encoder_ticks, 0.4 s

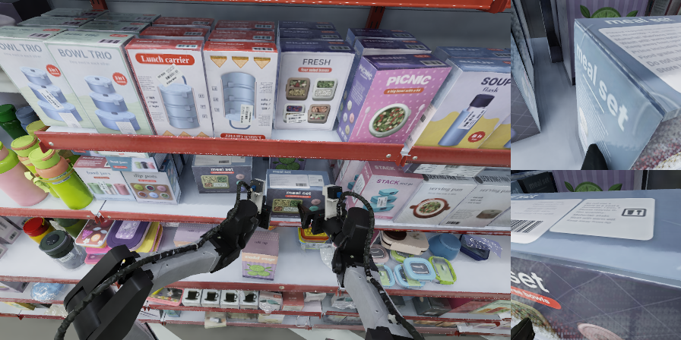R joints -8 71 33 21 -30 -1, 383 -200 407, 90 37 -24, 36 -93 -11, 93. L joints -41 93 51 27 -18 -9, 397 -46 403, 90 -37 -25, -36 -93 6, 0. Camera -62 -31 1005, 70 2 -72, 4 -100 2
1957,2854,2428,2291,1710,2033,93,1582,3105,2629,2351,1839,1949,0

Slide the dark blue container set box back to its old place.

1950,2854,2434,2304,1627,2019,93,1568,3106,2634,2384,1871,1954,0
